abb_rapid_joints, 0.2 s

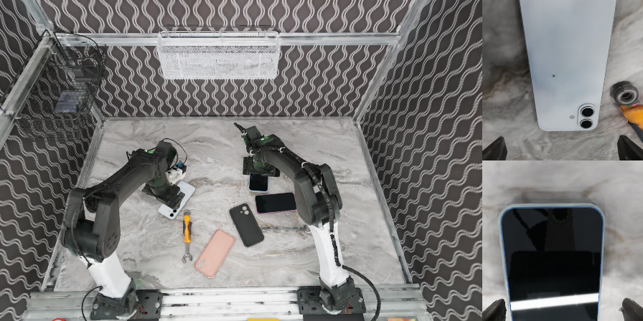R joints 26 131 105 -54 10 31, 447 -120 26, 23 -8 -97, -12 -99 5, 90. L joints -15 104 75 -60 0 16, 317 218 61, -1 0 -100, -51 -86 0, 89. Camera -101 -9 935, 55 -3 -83, -2 -100 2
T_ROB_R: MoveAbsJ [25.9,130.9,105.0,-53.7,9.9,31.3], vmax, fine, tool0;
T_ROB_R: g_MoveTo 90.3;
T_ROB_L: MoveAbsJ [-15.1,104.5,74.6,-60.2,0.3,15.9], vmax, fine, tool0;
T_ROB_L: g_MoveTo 88.6;

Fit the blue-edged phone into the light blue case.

T_ROB_R: MoveAbsJ [26.1,130.3,106.0,-54.1,9.2,31.0], vmax, fine, tool0;
T_ROB_R: g_MoveTo 90.6;
T_ROB_L: g_MoveTo 88.4;
